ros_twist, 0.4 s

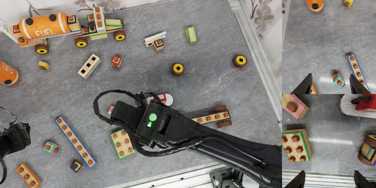R 204 -31 114, 0 0 -100, 11 -99 0, 82. L 297 359 156, 50 5 -87, 10 -99 0, 65. Camera 162 7 759, 26 -6 -96, -22 -98 0

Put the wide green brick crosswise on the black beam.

right_twist: {linear: {x: -0.009, y: 0.123, z: -0.036}, angular: {x: -0.01, y: -0.01, z: 0.11}}
right_gripper: {position: 0.083}
left_twist: {linear: {x: 0.000, y: 0.000, z: 0.000}, angular: {x: 0.00, y: 0.00, z: 0.00}}
left_gripper: {position: 0.065}
